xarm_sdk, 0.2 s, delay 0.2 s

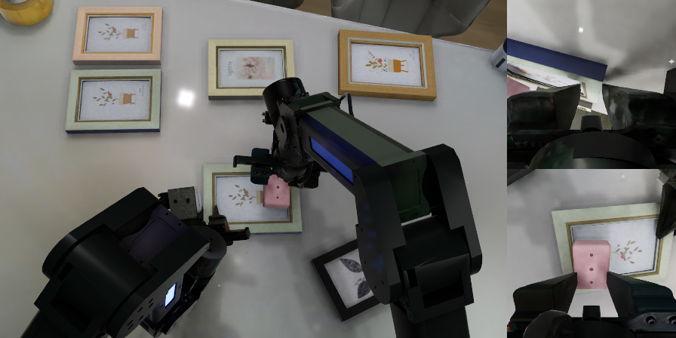R 429 -82 48, 0 10 -99, 2 99 10, 35. L 379 37 16, 77 -13 -62, -6 96 -28, 25. Camera 153 -13 846, 35 -3 -94, 2 -100 4
right.set_servo_cartesian([428.5, -82.4, 47.7, 174.0, -0.1, 178.9])
right.set_gripper_position(360)
left.set_servo_cartesian([379.0, 36.6, 16.4, -155.4, 47.2, -157.9])
left.set_gripper_position(249)

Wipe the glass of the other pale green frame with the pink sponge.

right.set_servo_cartesian([426.3, -98.7, 76.2, 175.1, -0.8, 179.1])
right.set_gripper_position(242)
left.set_servo_cartesian([378.9, 36.5, 16.3, -155.5, 47.1, -157.9])
left.set_gripper_position(0)
